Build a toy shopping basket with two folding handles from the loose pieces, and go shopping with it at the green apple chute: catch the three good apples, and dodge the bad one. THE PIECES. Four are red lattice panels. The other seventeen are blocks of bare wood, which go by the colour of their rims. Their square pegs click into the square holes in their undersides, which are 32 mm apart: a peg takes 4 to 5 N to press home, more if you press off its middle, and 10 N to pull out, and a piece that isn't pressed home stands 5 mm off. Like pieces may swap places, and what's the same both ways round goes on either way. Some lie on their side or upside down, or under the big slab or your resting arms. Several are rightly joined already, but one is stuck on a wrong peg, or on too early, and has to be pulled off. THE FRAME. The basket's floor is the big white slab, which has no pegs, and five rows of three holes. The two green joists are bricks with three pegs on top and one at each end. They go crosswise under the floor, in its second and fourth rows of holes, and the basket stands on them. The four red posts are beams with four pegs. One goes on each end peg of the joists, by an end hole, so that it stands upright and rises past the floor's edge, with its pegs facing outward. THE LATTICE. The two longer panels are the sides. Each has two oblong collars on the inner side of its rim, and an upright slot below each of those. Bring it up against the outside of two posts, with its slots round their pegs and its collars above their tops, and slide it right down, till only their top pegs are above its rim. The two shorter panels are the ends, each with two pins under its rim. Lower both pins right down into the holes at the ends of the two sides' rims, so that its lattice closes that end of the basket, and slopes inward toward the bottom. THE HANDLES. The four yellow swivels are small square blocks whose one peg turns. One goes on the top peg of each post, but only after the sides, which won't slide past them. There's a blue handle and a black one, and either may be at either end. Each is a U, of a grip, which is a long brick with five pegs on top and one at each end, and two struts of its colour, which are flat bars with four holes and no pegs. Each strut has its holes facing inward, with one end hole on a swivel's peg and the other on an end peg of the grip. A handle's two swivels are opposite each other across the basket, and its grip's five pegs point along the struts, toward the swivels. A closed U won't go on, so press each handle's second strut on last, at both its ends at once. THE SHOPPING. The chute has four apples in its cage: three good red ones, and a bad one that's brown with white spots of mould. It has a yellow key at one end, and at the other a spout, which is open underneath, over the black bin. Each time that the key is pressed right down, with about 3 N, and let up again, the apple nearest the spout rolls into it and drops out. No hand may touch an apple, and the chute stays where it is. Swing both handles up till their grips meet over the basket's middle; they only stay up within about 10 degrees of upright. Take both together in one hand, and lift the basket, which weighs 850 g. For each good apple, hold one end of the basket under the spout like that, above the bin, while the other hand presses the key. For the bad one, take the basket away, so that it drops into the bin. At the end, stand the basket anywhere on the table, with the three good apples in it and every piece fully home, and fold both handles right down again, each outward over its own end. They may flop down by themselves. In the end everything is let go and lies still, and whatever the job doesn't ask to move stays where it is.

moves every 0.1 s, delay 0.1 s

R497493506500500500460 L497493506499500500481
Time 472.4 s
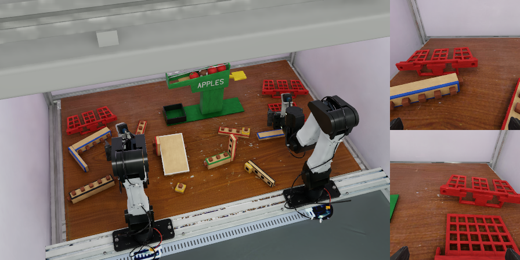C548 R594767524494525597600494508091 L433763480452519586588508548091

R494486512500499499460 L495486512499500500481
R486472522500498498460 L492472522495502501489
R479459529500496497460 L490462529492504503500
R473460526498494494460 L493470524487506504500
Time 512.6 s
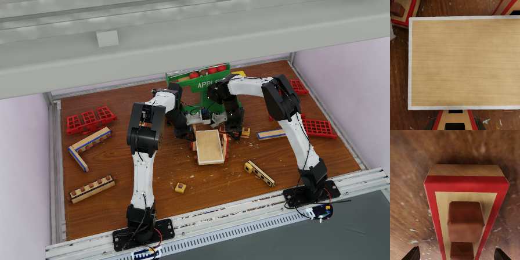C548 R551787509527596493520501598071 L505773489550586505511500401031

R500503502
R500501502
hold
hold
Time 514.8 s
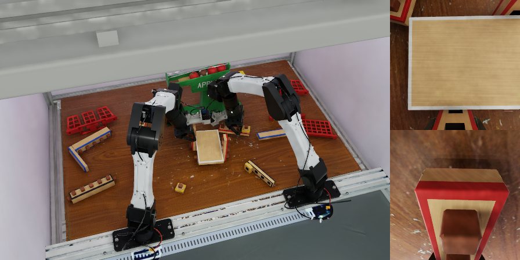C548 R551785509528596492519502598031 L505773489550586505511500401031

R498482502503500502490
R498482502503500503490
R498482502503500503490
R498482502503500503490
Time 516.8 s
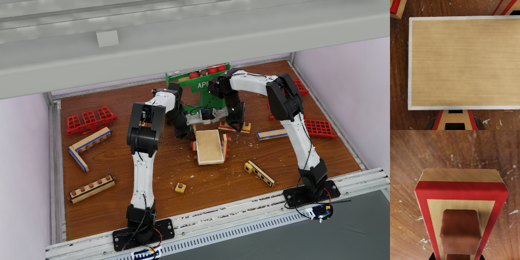C548 R551780509525597495519500598031 L505773489550586505511500401031

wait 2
R508494501500502501490 L500500500500500500530
R516489501500503501490 L500500500500500500530
R528483500501507503490 L500500500500500500526
R537481498502509504490
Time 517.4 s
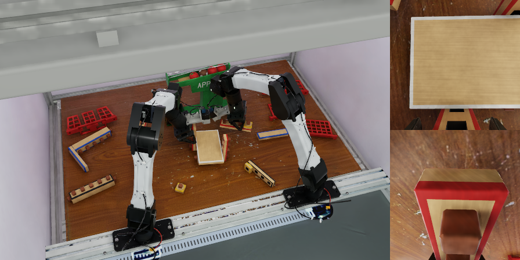C548 R553777510524597495521499598031 L505773490550586506512500401059

R532486497502508504490 L502500498
R527488501506511505490 L497492498
R524491504510513506490 L492484498
R520494506512515506490 L485472497
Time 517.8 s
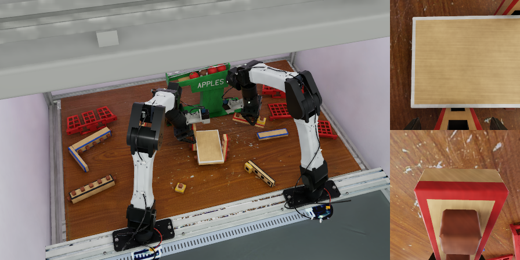C548 R565770509520598497531496595031 L504772490550586506512500401060

R516494510514517506490 L480463494
R507498513513514505490 L482465490
R504500514514515505490 L482463489498498500500
R505500516516517506490 L481461488497494500500
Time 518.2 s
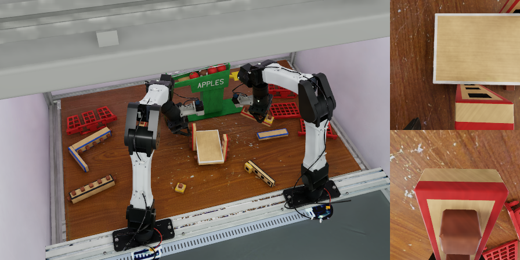C548 R571766509515599506544488589031 L498764493550586508514501401060

R504498518518519507490 L484463492497488499511
R503495522520520508490 L488468495497482499511
R499494525521520508490 L495474495497478498506
R498495525521520509490 L499478498497475497500
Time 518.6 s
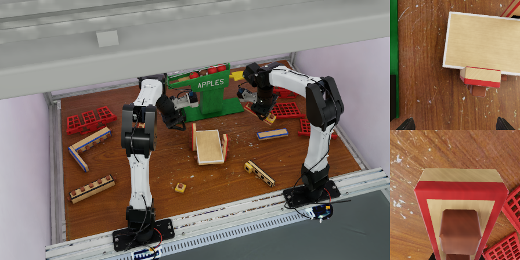C548 R574763511512598519558478579031 L494756493550586512526498404070

R497494526521521510490 L500481499498474497500
R495493527521521511490 L501484501499473496500
R493490528521521512490 L502485503499473496500
R492489528522520512490 L504485505500473495500
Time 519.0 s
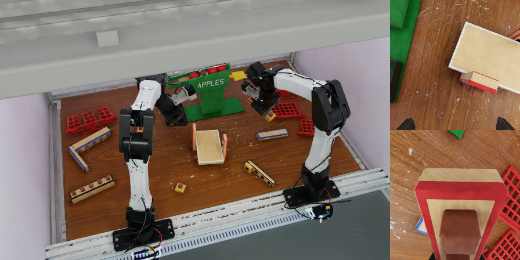C548 R574761515509594533572471563031 L494751494550584521549492413070

R491488527522520513490 L507483506502473494500
R490487527522520514490 L508483506502473493500
R488485527522519515490 L508481506503473492500
R485483526522518516490 L508480508504474490500
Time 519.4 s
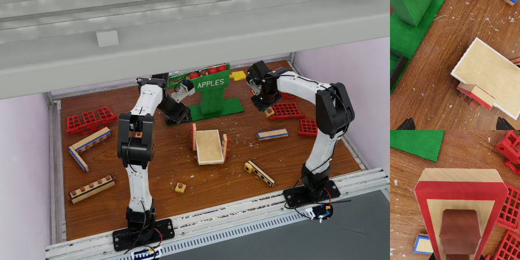C548 R574757520507588547585470544031 L496748495549581532569486429070

R484482525522518517490 L508480508504474489500
R484480524522518518490 L509479508504475488500
R484479524522518519490 L510477508504475486500
R484478523522517520490 L511476507505476485500
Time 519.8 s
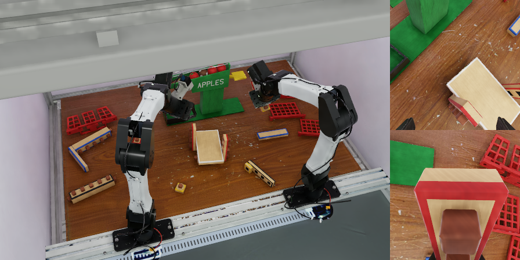C548 R571753524505580560593475526031 L499744496550576543581477446070

R484476522522517521490 L511475507505477484500
R484475521522517522490 L511474507505478483500
R483473521522516523490 L512472507505478482500
R483473520522516524490 L512471507505479481500
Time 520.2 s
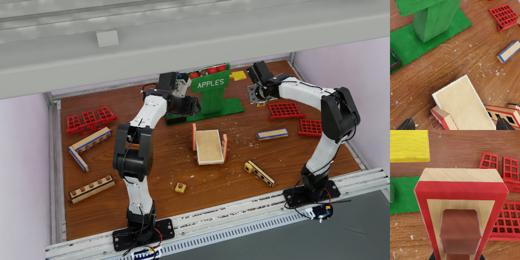C548 R569748527502571571599488509031 L503740496551568552586463464070

R483472518521515525490 L512470506505480479500
R483471517521515525490 L512469505506481478500
R483470516520514526490 L512468504505482478500
R483470514520514527490 L513466504506483477500
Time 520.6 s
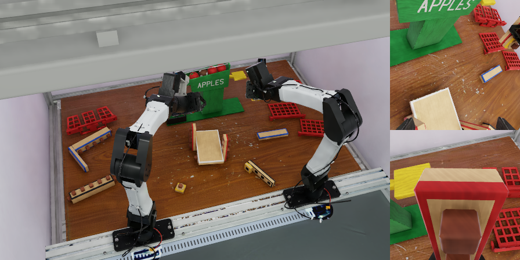C548 R565743529499560580600506497031 L507735497554559560581446480070

R484470512520514527490 L513464504506484476500
R484470511519513528490 L513465503505485475500
R485469510519513529490 L513463503505486474500
R486468509519512529490 L513461503505487474500
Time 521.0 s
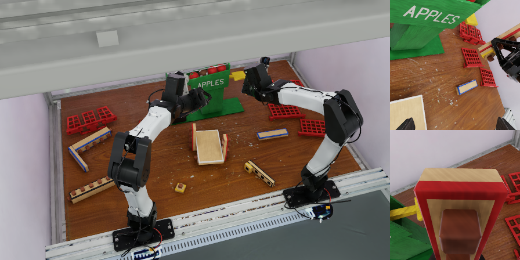C548 R561737531497548587596527488031 L512729497558547566569428490070

R486468506518511530490 L513461503505489474500
R486468505518511530490 L513460503505490474500
R486469503517510531490 L511463503506491477500
R487470502517510531490 L509466502506492480500
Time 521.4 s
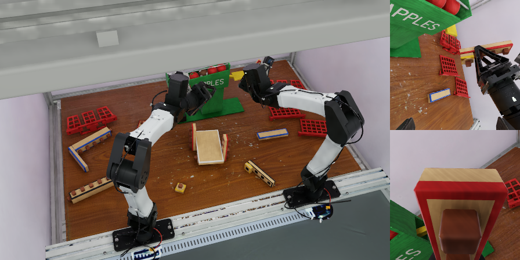C548 R558731531496537593586549485031 L517722498562534570551414497070

R488471501516509531490 L506470502506494484500
R488471500516509532490 L504473503506494487500
R488471498516508532490 L502479502506495491500
R489472496515507533490 L501484501505496494500
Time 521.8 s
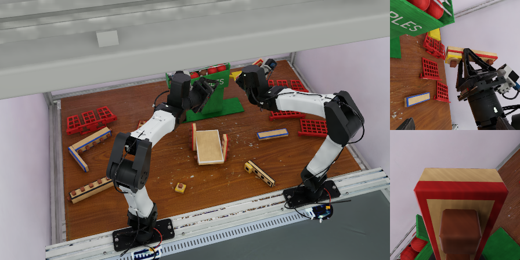C548 R554726530495525597571569486031 L520717498564525573538407498070

R490473495515507533490 L499488500505496497500
R490473494514506533490 L498490500505496498500
R490474493514506534490 L498490500505496499500
R490477492513505534490 L498490500505496499500
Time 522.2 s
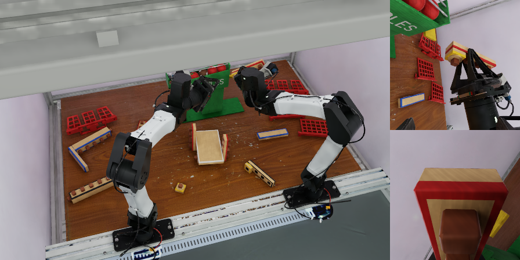C548 R551721528494514599551585491031 L521716499564523573535406499070

R491480490512504534490 L499491500505496499500
R491483489511504534490 L499491500505497499500
R490486488510503533490 L499490500506497499500
R489488487510502533490 L499490500506497499500
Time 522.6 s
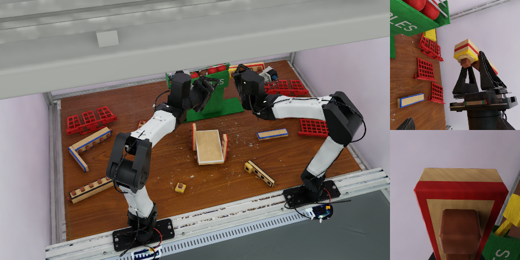C548 R548716524495504600526596497031 L521716499564523573535406499070

R489493486509502533490 L498491500506497500500
R488497486508501533490 L498492500505497500500
R487502484507500531490 L498492500505497500500
R487504484506499530490 L498492500505497500500
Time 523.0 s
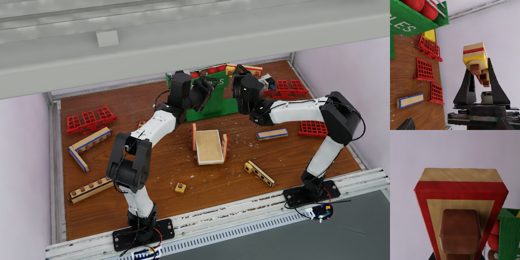C548 R544714520495496600500600504031 L521715499564523573535406499070

R490504488505500523490 L498492500505497500500
R492505490504500519490 L498492500505497500500
R493507491503500516490 L498492500505497500500
R492510491503499513490 L499493499505497500500
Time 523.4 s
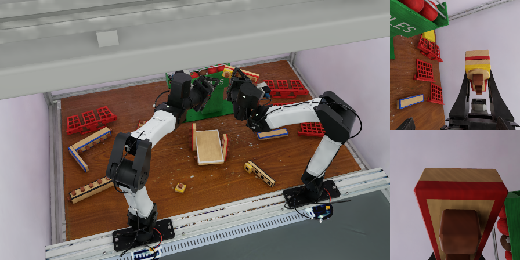C548 R542714516496491600481598508031 L521715499564522574535406498070

R492510493502499511490 L499494499504498500500
R493510494502499509490 L499494498503499500500
R493510494502498508490 L498493499
R492511493502498508490 L498493498
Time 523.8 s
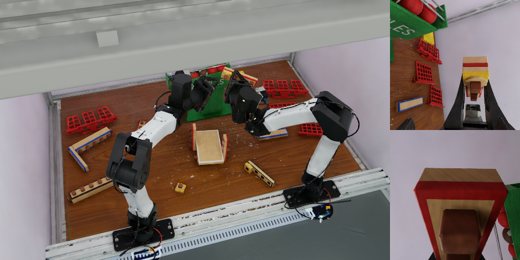C548 R540715514497490599474596509031 L521715499563521575535406497070

R491512493501498507490 L498494498
R492510494501498506490 L498494498
R494509496501499505490 L498494498
R496508498501499504490 L498494498
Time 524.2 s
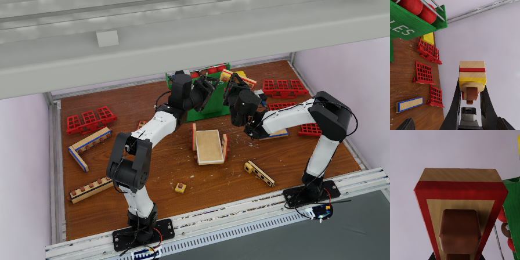C548 R539716512496489599471595509031 L521715499563521575535406497070

R495508498501499504490 L498494498
R495509498501499503490 L498495498
R495509498501499503490 L499497499
R495509498
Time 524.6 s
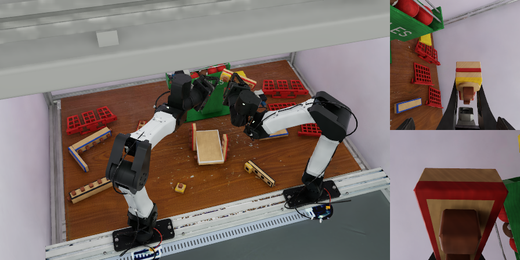C548 R539716512496489599469595510031 L520713499563519575534406496070

R495509498
R495509498
R495509498
R495509498
R495509498
R495507499
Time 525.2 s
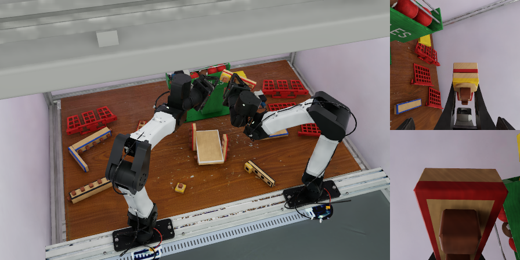C548 R539717512496489599469595510031 L520713499562519576534406495070

R497502499
R499498500
R500497500
hold
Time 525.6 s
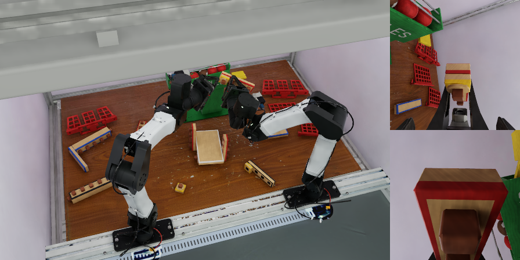C548 R538719512496488599469594510031 L520713499562519576534406495070

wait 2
L501500502501501499500
L502500504
L505500508502503498500
L508501512503504497500
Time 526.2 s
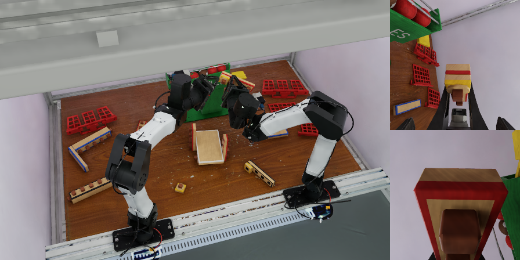C548 R538719512496488599468594510031 L520713499563518576534406494070

L512503518502504498500
L515502519501503498500
L512496515501502498500
L511490512503502498500
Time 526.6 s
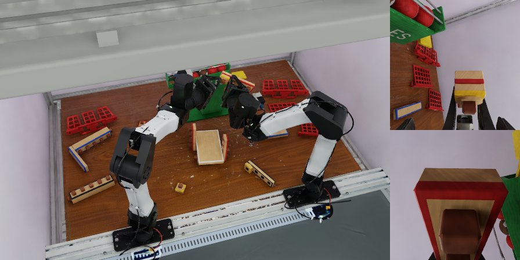C548 R538719512496488599467594510031 L523717503564518575534406494070

L511489511503502498500
L512491512502502498500
L509494510
L509496509
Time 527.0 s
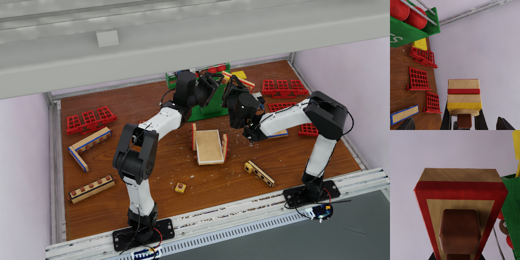C548 R538719512496488599467594510031 L525716506564517575533406492070

L508495509
L509494509
L508495509
L508495509
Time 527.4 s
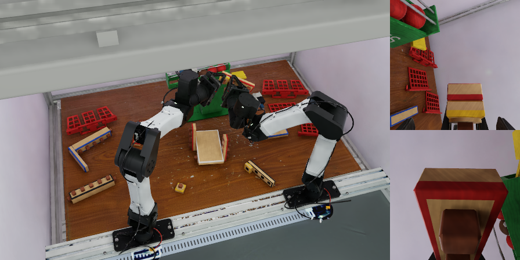C548 R538719512496488599467594510031 L527716507565517574533406492070

L507495507
L506494506
L504494505
L503494505
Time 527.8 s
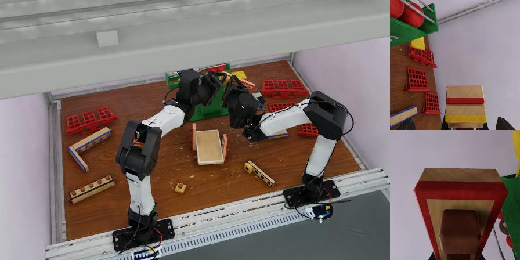C548 R538719512496488599467594510031 L528716508565517574533406492070

L503494505
L503494505
L503494505
L503494505
L503495505
L503494505
L503496504
L503497503
L503498503
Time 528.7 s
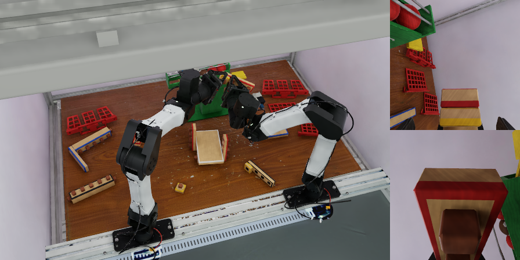C548 R538719512496488599467594510031 L528715508566516574533406491070

L502498503
L502498503
L502498503
L502498503
L502498503
L502498502
L501498501
L501498501
hold
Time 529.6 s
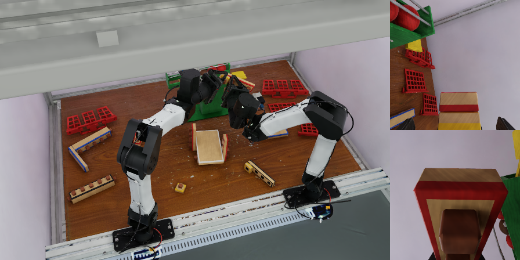C548 R538719512496488599467594510031 L529715509566516574532406491070

hold
hold
hold
hold
L500500500500500500460
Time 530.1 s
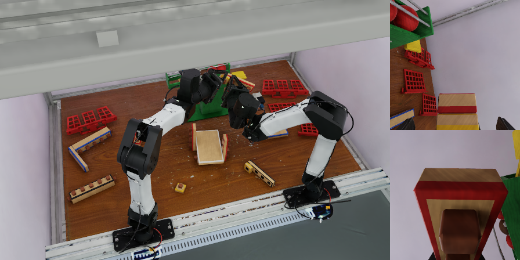C548 R538719512496488599467594510031 L529715509566515574532406491070

L500500500500500500460
L500500500500500500460
L500501500500500500468
L500501499500500500470
